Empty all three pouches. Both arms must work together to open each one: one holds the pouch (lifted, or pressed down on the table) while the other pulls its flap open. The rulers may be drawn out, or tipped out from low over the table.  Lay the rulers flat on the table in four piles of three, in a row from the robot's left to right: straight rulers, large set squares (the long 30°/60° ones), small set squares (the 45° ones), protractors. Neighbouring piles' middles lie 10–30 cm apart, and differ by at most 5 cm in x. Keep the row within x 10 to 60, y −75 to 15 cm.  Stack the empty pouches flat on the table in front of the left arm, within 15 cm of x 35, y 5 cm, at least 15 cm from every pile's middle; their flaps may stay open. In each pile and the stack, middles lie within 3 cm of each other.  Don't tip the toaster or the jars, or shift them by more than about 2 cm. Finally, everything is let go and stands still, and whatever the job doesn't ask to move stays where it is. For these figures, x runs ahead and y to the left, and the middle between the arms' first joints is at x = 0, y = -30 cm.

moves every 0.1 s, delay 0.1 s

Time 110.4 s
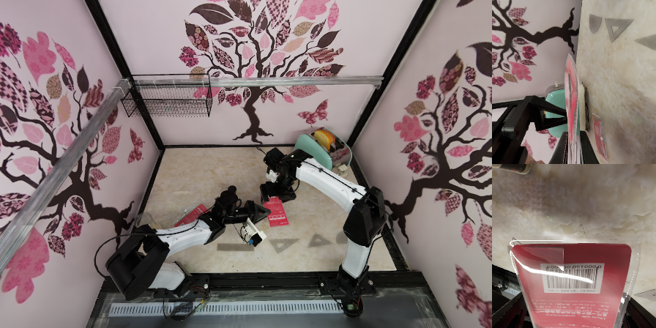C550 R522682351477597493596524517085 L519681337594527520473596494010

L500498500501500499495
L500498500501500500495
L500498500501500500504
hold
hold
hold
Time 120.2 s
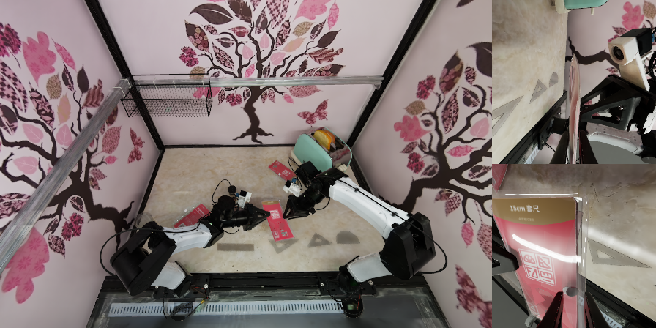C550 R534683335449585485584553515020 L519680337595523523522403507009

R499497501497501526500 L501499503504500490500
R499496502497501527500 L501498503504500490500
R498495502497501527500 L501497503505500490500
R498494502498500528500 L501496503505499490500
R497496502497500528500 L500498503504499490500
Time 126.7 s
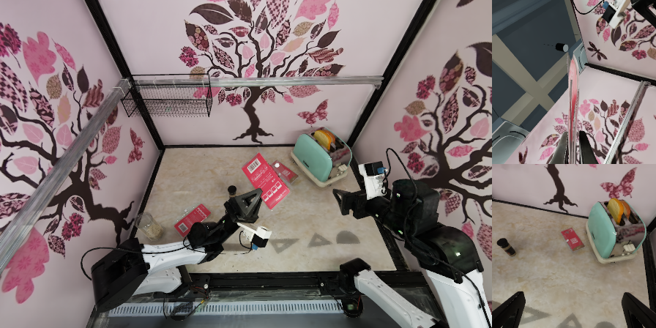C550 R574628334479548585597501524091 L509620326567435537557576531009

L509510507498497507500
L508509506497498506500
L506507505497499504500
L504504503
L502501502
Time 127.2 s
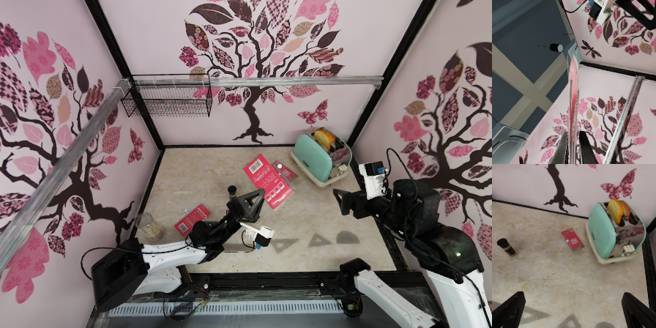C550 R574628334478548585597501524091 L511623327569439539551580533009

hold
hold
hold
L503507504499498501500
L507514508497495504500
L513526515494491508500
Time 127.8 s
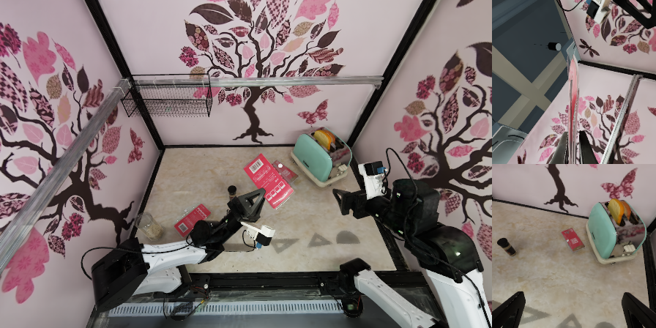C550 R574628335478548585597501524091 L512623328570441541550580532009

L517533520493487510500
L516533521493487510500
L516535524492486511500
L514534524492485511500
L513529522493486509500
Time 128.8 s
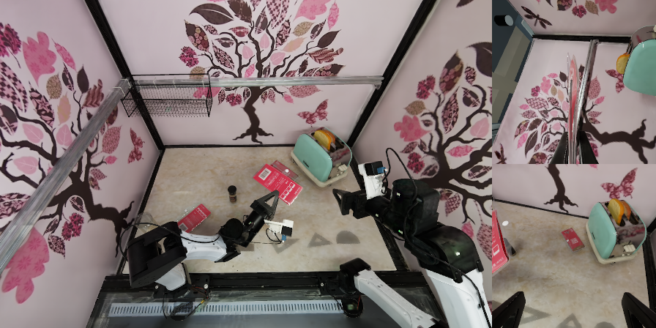C550 R574628335478548585597501524091 L525649342564469570520595524009

L513534522492486507500
L513537522491486507500
L513539523491485507500
L513538522491486506500
L514539522490486505500
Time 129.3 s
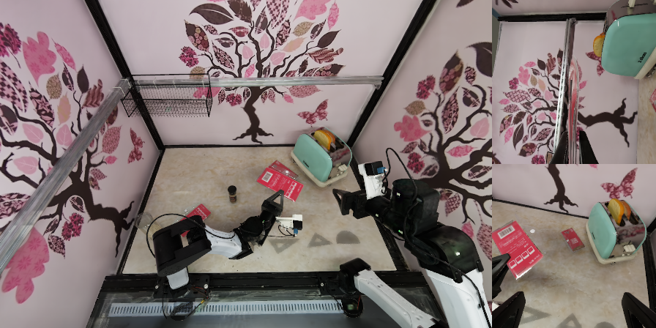C550 R574628335478548585597501524091 L531660350554481582508598518009

L513540522489485504500
L513541522489485503500
L513543522490485503500
L513546522490485503500
L513547522490485503500
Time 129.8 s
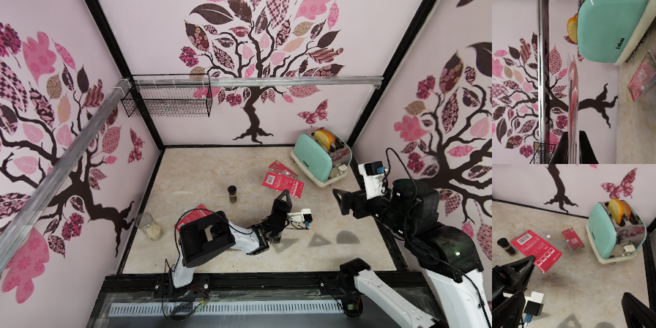C550 R574628335478548585597501524091 L538673358539493592499600507009

L513547521490485502500
L512547521491485502500
L512548521491485501500
L512550521491484502500
L510551521492484502500
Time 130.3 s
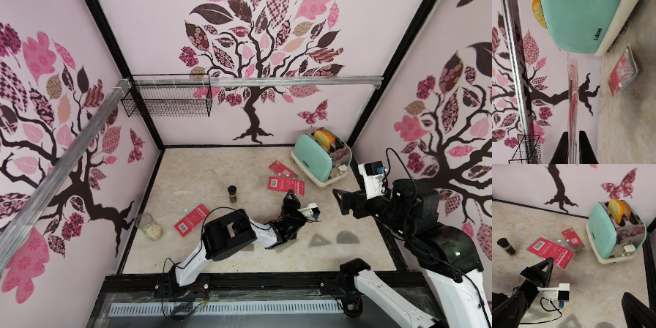C550 R574628335478548585597501524091 L546689368520504598497600496009

L509552521493484502500
L504552517492486502500
L501552513490489503500
L495548508489492503500
L492545505488495502500
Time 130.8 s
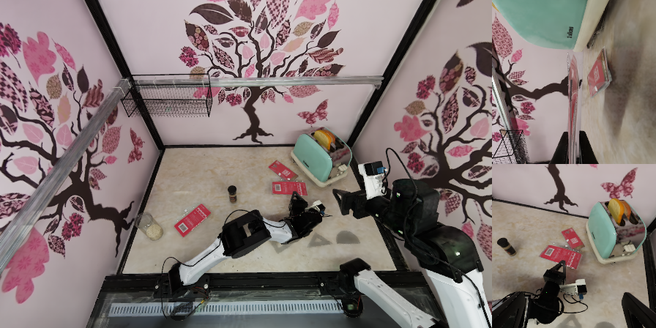C550 R574628335478548585597501524091 L554703374505513599498599487009

L490538501488496502500
L490533499487497502500
L492528498486499501500
L493525497485499501500
L493521492487500501500
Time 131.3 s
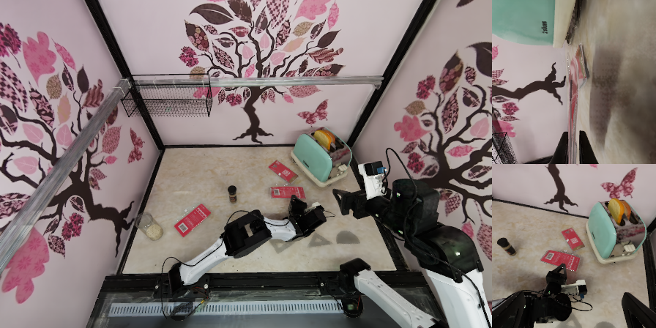C550 R574628335478548585597501524091 L553710373501525597497597475009

L494514488489499501500
L494510484491499500500
L496503483492499499500
L499498481493500498500
L501492481494500497500
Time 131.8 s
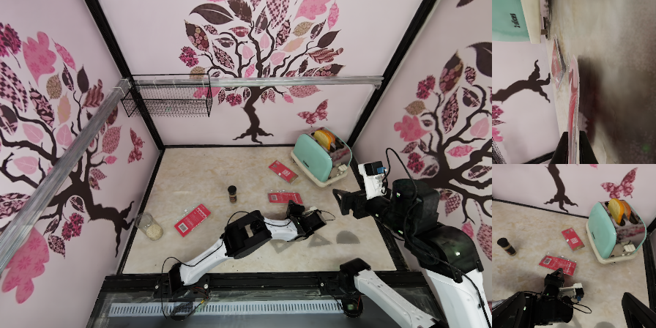C550 R574628335478548585597501524091 L550716369499536593494593464009

L500490481494500497500
L500490481494500497500
L499491482493499497500
L498491483493499497500
L497491483492499498500
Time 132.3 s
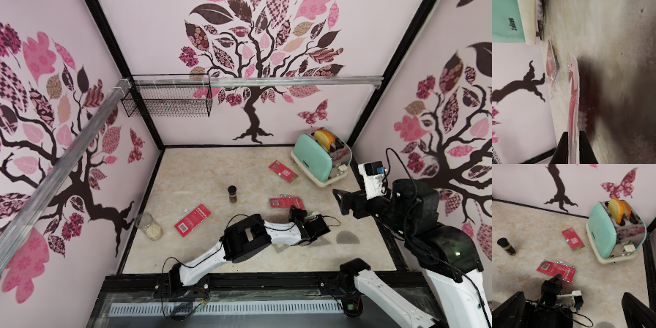C550 R574628335478548585597501524091 L551715362499541591495591459009

L496491482492499498500
L497492482492499498500
L497492481492499498500
L497493481492499498500
L497493481492499498500
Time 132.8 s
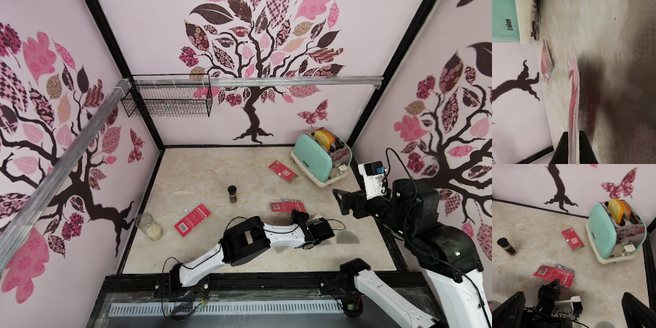C550 R574628335478548585597501524091 L551713355499547588496588453009

L496493481491499498500
L496493481491499499500
L496493481489499499500
L495493481487499499500
L495492482486499499500
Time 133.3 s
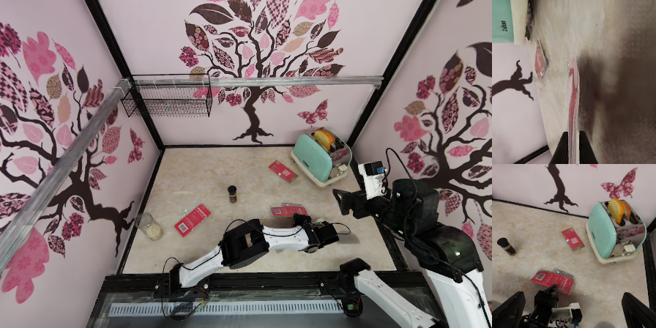C550 R574628334478548585597501524091 L552711349500554584496584446009

L494492481484499499500
L494493481483499500500
L493493480483499500500
L493494479483499500500
L492495479482499501500
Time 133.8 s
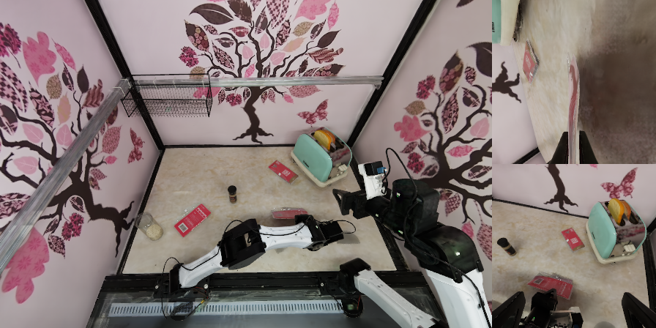C550 R574628334478548585597501524091 L553708344500565576498576435009

L492495478482499501500
L492496477481499501500
L491499478484499502500
L490500477486499502500
L490502477489499502500
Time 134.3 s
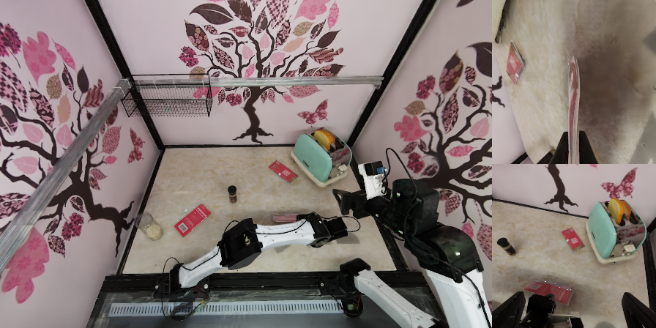C550 R574628334478548585597501524091 L553704339501576565499565424009

L491502476490499502500
L492502475491499502500
L493502475491499502500
L492493478492499502500
L492485480492499502500
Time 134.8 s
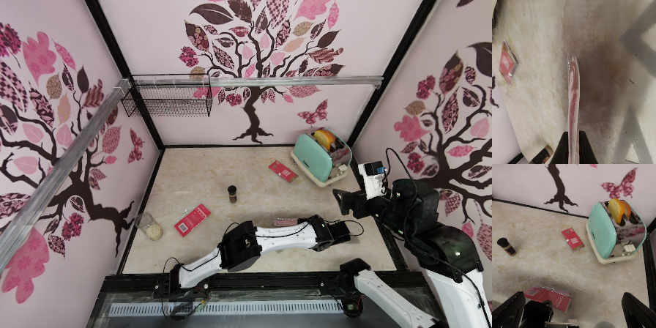C550 R574628334478548585597501524091 L553704334501579562499562421009

L492474484498498502500
L491467488505498502500
L489467490514498503500
L486468491521498504500
L486464493525497504500
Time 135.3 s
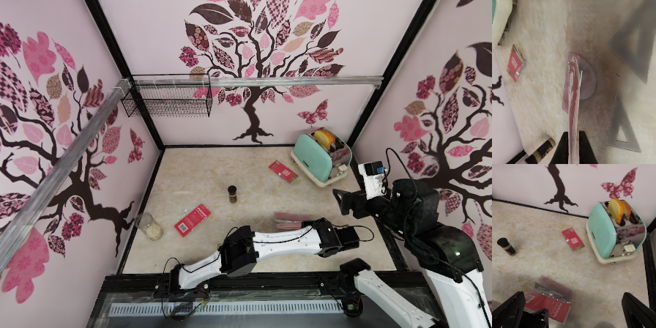C550 R574628334478548585597501524091 L555695327503577564498564423009

L487460496528497503500
L486458499529496502500
L488456501530496501500
L489465504522496501500
L490476506515496501500
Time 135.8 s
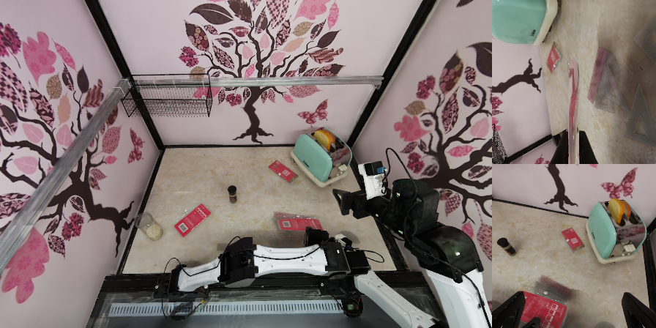C550 R574628334478548585597501524091 L554683322503554584498584446009

L490489507509497503500
L490498507506497504500
L491501505504498504500
L492502505503498504500
L493503504502498504500
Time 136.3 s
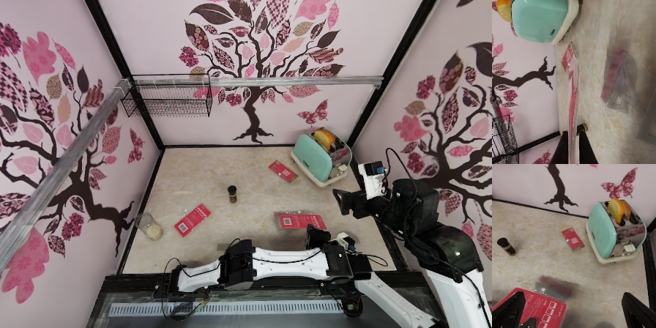C550 R574628334478548585597501524091 L554678323503547588500589453009

L494503503501499503500
L496504503
L498504502
hold
L501498501
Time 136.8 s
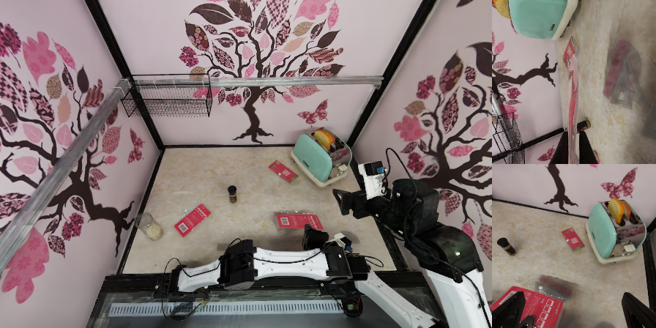C550 R574628334478548585597501524091 L552679323500545589497589455009

L501498501
L501498500
L501498500
hold
hold
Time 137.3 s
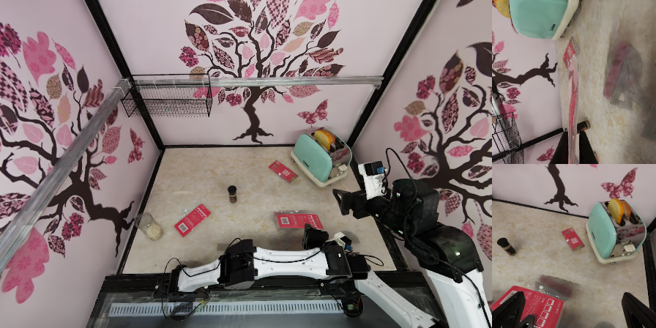C550 R574628334478548585597501524091 L552679324500545589497589455009

hold
hold
L488500501499499503500
L477502502499499506500
L464503503498498508500
L458501503497497508500
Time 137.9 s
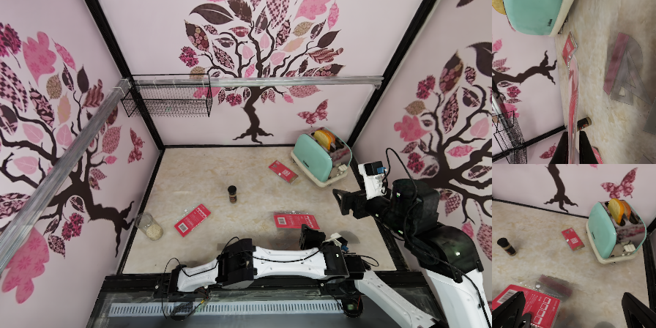C550 R574628334478548585597501524091 L548681324497545589493589455009

L457501503496497507500
L472501501497497503500
L471505501496497504500
L468508500496497506500
L457510501495496509500
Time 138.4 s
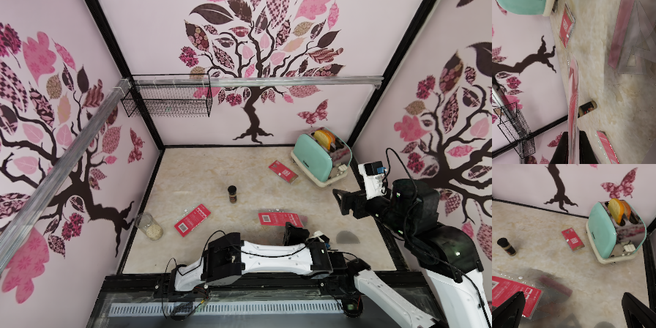C550 R574628334478548585597501524091 L535680326491545589486588454009

L469505500495497505500
L468504500495497505500
L465506500495497506500
L456509500495496509500
L469507500496497507500
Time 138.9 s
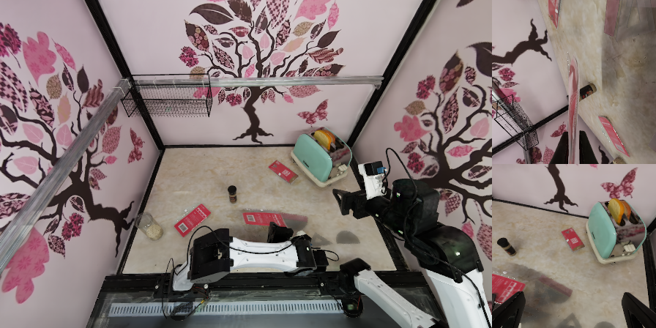C550 R574628334478548585597501524091 L520682327483546587479584451009

L469507500495497507500
L464508500495497509500
L454509500494497511500
L467506500495497508500
L469506501495498508500
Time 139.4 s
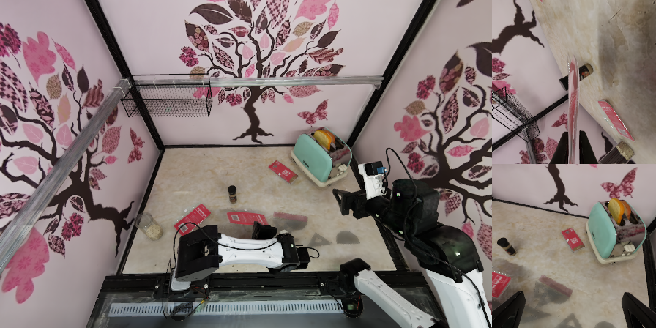C550 R574628334478548585597501524091 L503685329474547585472580447009

L466508502495498510500
L455510503494497513500
L468507502495497509500
L470507504499494502500
L468509506502490496500
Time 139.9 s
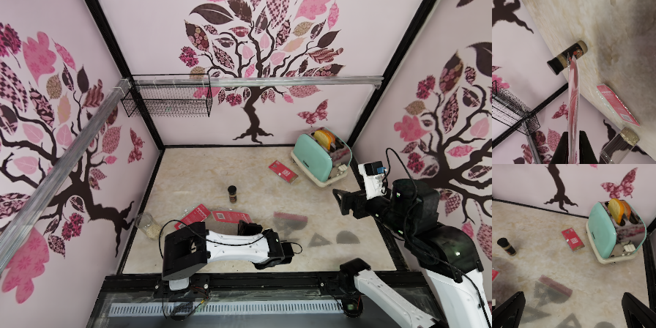C550 R574628334478548585597501524091 L490686331466546582466576444009

L467509507503489495500
L466507510506487491500
L466507513508486489500
L470506512508488490500
L469506514509487490500
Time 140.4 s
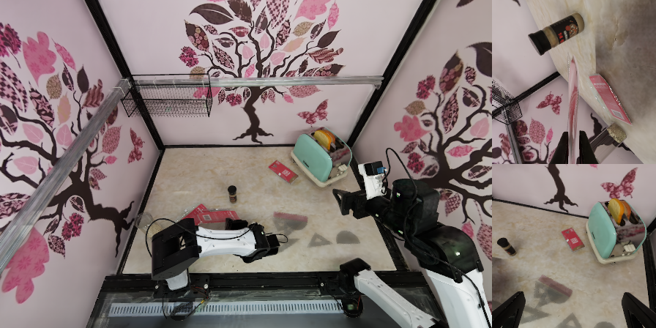C550 R574628334478548585597501524091 L475690335457545578481580443009

L469506515510487489500
L472506514508489490500
L471506515509488490500
L471506516510488489500
L473506514508490492500
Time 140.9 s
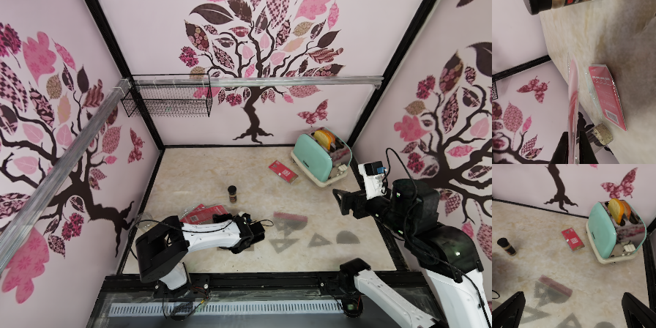C550 R574628334478548585597501524091 L462693341449544574503586450009

L475506513508491492500
L481505513507493493500
L482505512506493494500
L486504511505494496500
L489503509504496497500
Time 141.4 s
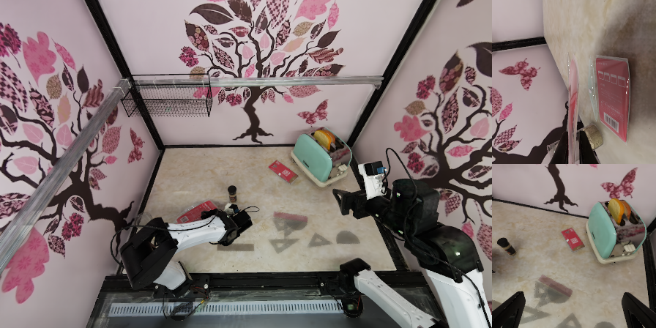C550 R574628334478548585597501524091 L451695346443544569520589459009

L491503508503497498500
L492502506503498499500
L494502506503498499500
L494502505502498499500
L493502505502498499500
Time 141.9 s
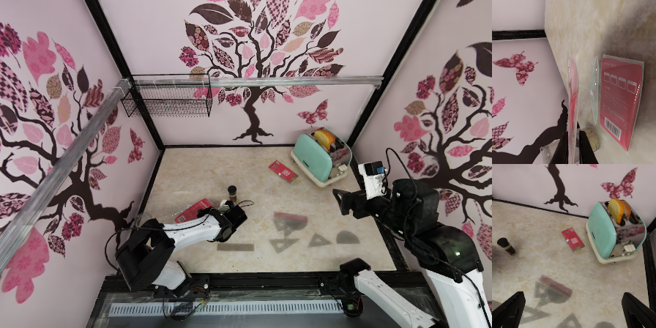C550 R574628334478548585597501524091 L447696348441544568525590464009

L493501504
L496501502
L499501502
hold
hold
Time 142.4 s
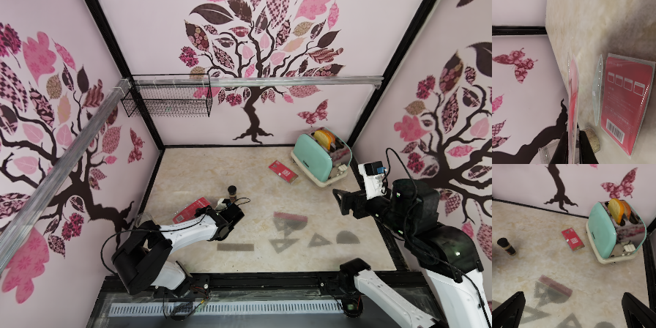C550 R574628334478548585597501524091 L445696349441544567528590466009

hold
L499502500
L499502499
hold
hold
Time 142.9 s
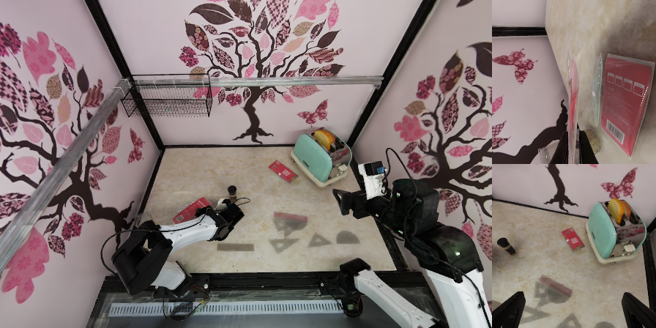C550 R574628334478548585597501524091 L445696349441544568527590466009

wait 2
L494504504500497500500
L489507508500495500500
L485511511500494500500
L486512512500495500500
R499507501498498497494 L493517510
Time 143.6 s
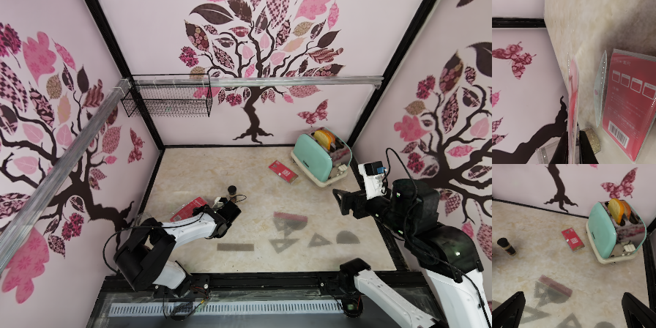C550 R574628334478548585597501524091 L440698351436543564528590467009

R498515503497496494494 L500521507
R496529506493493489488 L504524505
R494543508488490484488 L504524504
R493550510486487481488 L504519504502500497500
R493553510485486479488 L504515504502500497500
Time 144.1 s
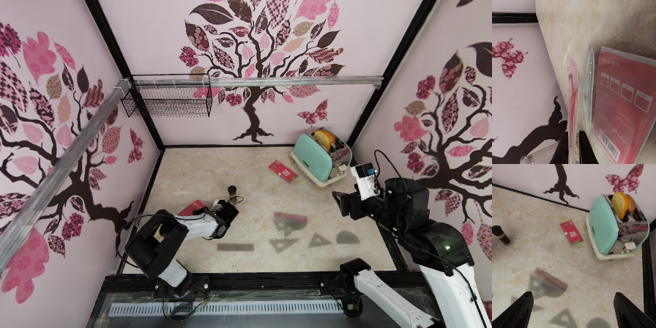C550 R573635336479555581595493529074 L438707352434543562527590466009

R493554508485486479488 L505512504502500497500
R493553506486485479488 L504513503502500497500
R494552506486484480489 L503510502
R495552506486483481493 L503506501
R497536504490488486500 L503503502
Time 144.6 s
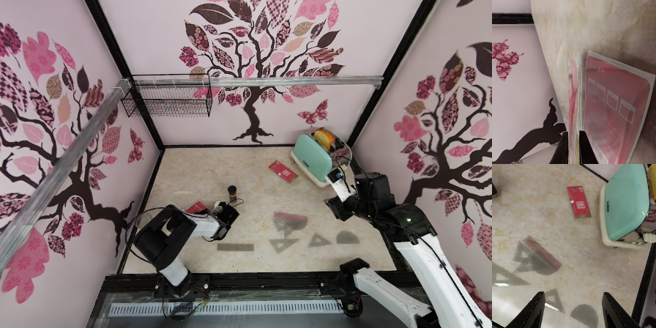C550 R570654341483574565585478547053 L438711353435543562528590466009

R497535505490487487500 L503504501501500498516
R496537506490485488500 L504507500501500498516
R497532504492488490500 L503507499500500498511
R495537504490486490500 L504508498
R494538505489485489500 L504508498
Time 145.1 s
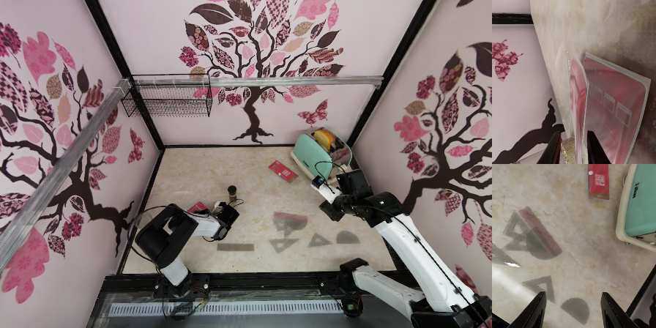C550 R569668344488585551573473563052 L439712353435543562528590467024

R495530503492488492500 L504508499
R494534503490486491500 L504508499
R495538503489485490500 L506509498
R495532502491487492500 L506507499
R495537501489485492500 L505506499
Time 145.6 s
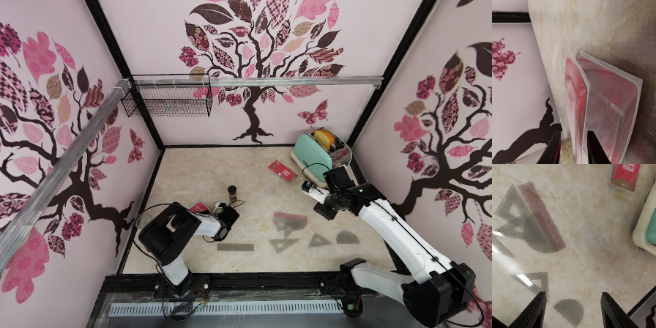C550 R568681347492592537560475576052 L439714352434543562528590467024

R495538501488483493500 L504503500
R495532500490486494500 L504503500
R495538499487485494500 L509502495
R495539499486483494500 L514501490
R495532498488486496500 L512501491
